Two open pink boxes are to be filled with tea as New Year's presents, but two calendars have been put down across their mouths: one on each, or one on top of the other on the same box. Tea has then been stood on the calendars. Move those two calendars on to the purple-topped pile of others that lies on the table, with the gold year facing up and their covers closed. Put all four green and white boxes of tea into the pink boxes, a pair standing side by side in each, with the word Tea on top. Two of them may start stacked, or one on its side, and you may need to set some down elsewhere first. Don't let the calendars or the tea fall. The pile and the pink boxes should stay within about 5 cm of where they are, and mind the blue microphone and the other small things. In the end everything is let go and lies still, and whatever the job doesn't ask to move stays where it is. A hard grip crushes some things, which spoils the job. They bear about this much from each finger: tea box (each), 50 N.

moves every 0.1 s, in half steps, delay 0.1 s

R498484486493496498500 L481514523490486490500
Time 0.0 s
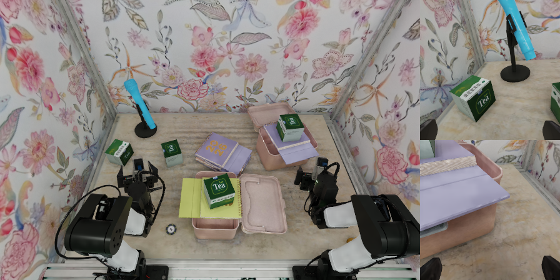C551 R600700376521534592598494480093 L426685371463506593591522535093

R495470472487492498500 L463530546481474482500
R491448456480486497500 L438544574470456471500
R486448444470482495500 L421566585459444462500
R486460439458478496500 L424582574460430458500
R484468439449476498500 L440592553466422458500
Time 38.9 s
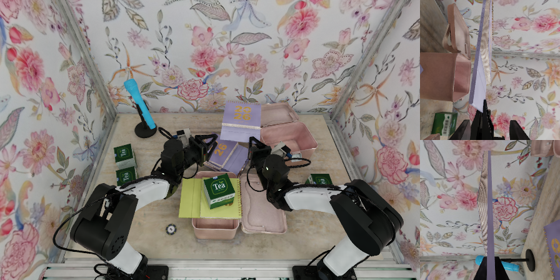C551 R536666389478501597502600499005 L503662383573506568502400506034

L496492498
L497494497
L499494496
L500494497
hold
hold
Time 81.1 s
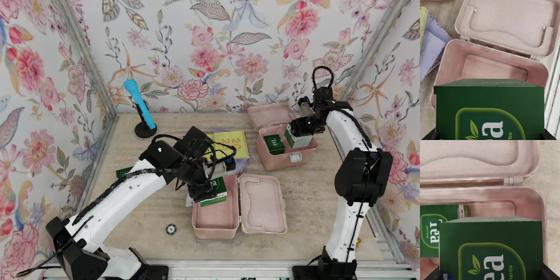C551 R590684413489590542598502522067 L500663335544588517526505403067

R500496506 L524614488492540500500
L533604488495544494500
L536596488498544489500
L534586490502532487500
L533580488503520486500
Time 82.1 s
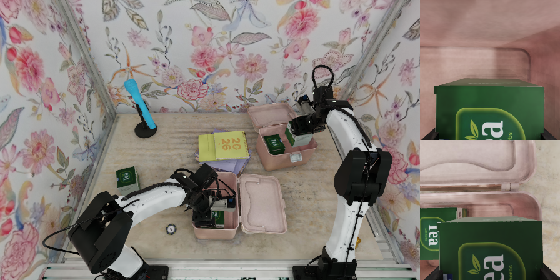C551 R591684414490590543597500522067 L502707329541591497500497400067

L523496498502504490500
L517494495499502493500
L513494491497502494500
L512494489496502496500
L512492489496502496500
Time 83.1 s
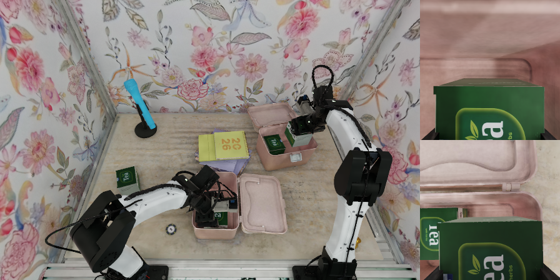C551 R591684414490590543597500522067 L505707329545589498499498400067

L501496501
L501496501
L500496503
L500496503
hold
L500496503
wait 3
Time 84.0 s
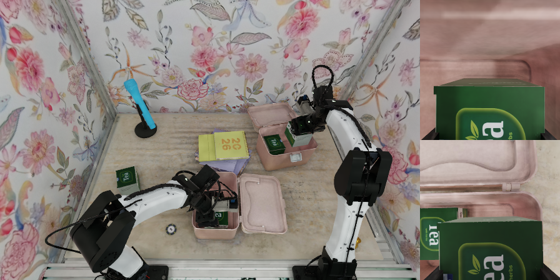C551 R591684414490590543597500522067 L505707329545589497499498400067

hold
R500520500 L500500500500500500514
R497542500 L500500500500500500509
R496574498 L500476500
R493596496 L499454499
R494596500 L497424497
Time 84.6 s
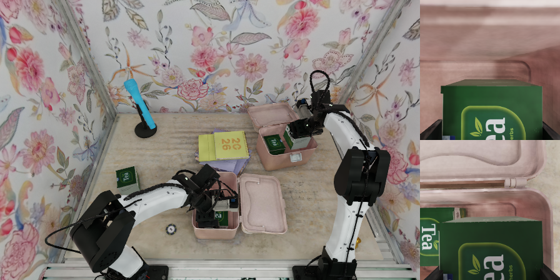C551 R590691414490590542597500523067 L505705330545589497499498400077

R494592508 L496404496
R495574513508500500500 L483390497
R497564511 L469390493496500504500
R500542508 L438416498493486507500
R500524506 L409442506490472510500
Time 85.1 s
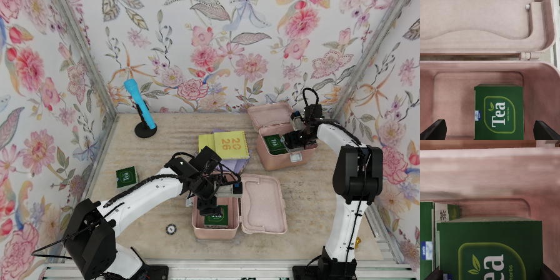C551 R589705414489590543597500523067 L507683333549587501499502400077

R499514501 L381486513488450511516
R499516496 L371512520488434508516
R500518492 L368530526490420507510
R500518492 L366542530491414508500
R500512494 L370542537493412507500
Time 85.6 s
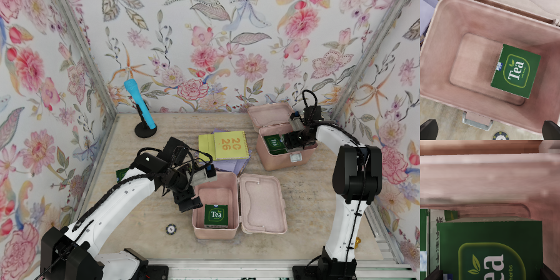C551 R589706415489589545597500523067 L485677338546588515534499406092

R500506497 L370538545497412506500
L370536548498412504500
R500504497 L371534550500412506500
L371534547500412506500
L370534548501410504500
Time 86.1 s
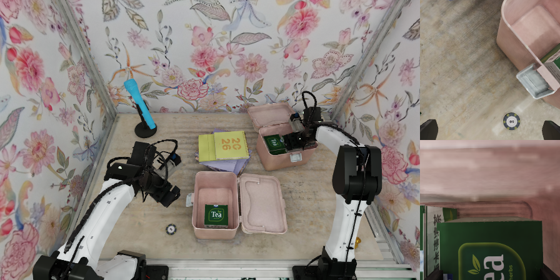C551 R589707414489589544597500523067 L460683345530589534579497439092

L366534547501410504500
L366532547501410504500
L366534547500410506500
L364540545498410504500
L374538541500416506500
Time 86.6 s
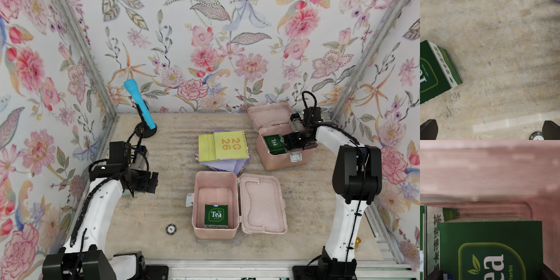C551 R589707414489589544597500523067 L436687354507590544599497490092

L381530537501422507500
L408520531503438506500
L427510525504452507500
L450500520505468509500
L466498513504480507500
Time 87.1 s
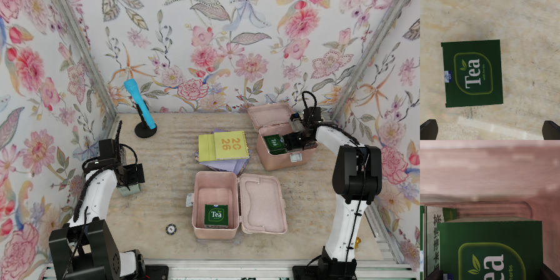C551 R589707414489589544597500523067 L420692359491591541596497527092

L474500508503486506500
L477502505501490507500
L480504505501490507500
L480504505501492507500
L481504504500494506500
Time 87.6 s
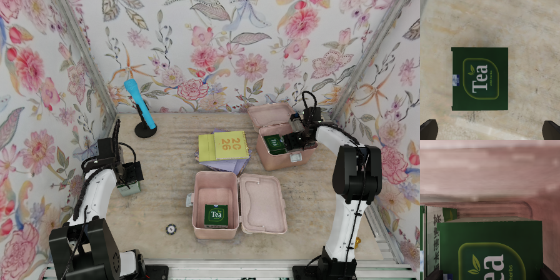C551 R589707414489589544597500523067 L419691360488590542595498532092

L487504501498496504500
L494504500
hold
hold
hold
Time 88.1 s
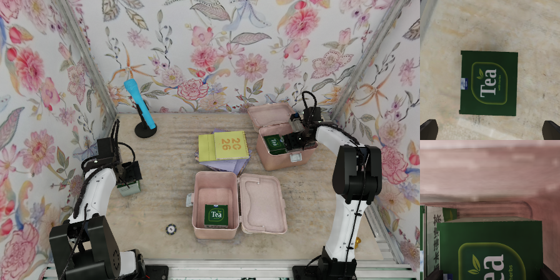C551 R589707414489589544597500523067 L416692360484590542594500535092

hold
R500500500497500500514 L500512506
R500500500497500500509 L495524513500504500500
R500474500 L489542521
R501448501 L487554524500506500500
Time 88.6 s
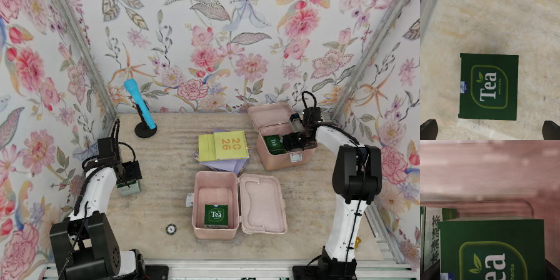C551 R589708414489590543597500523078 L416693362484589542594500535092

R500408506 L486568526
R501382510 L489572529
R499358493 L492564529
R495344474 L492554527
R500352424508506500500 L495532518504504499500
